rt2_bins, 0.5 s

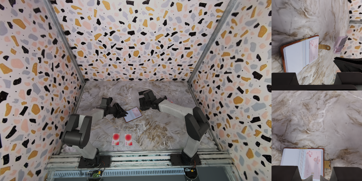R 355 -19 91, 51 43 -75, 45 -87 -19, 15. L 302 105 92, 33 -76 -56, 28 -49 83, 22. Camera -133 61 883, 66 -4 -75, -3 -100 3

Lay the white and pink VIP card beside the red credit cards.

0 129 124 103 129 129 129 201 133 117 102 128 129 128 178
